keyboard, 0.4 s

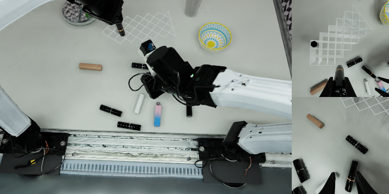R 13 609 316, -45 74 50, 80 9 59, 35. L -81 516 462, 35 89 29, 84 -16 -52, 19. Camera 699, 1 92 38, 100 -1 0

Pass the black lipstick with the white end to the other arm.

R> d8 f15 s12 k3 e7 l4 L> f11 w6 i1 j3 x13
